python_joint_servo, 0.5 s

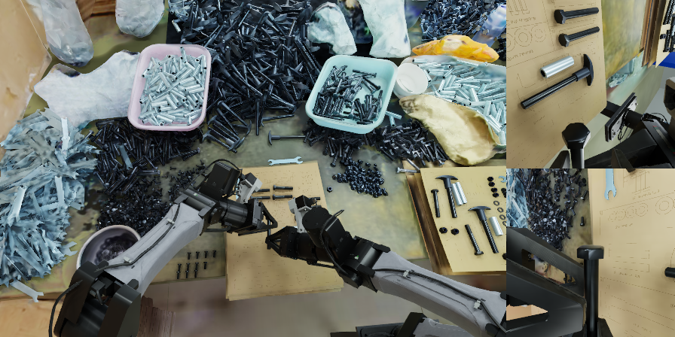R joints 44 80 42 -2 -15 61, 245 -8 128, 35 70 -62, -3 -66 -75, 9. L joints -32 102 72 -33 46 -35, 280 -3 140, -12 -77 -63, -10 -62 78, 34. Camera 46 48 870, 48 -3 -88, -8 -100 -1
right.servo_j([0.760, 1.399, 0.737, -0.031, -0.265, 1.072])
right.gripper.move(0.009)
left.servo_j([-0.559, 1.784, 1.262, -0.573, 0.801, -0.607])
left.gripper.move(0.034)

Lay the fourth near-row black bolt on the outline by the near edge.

right.servo_j([0.760, 1.399, 0.737, -0.033, -0.265, 1.072])
right.gripper.move(0.000)
left.servo_j([-0.561, 1.783, 1.227, -0.529, 0.765, -0.637])
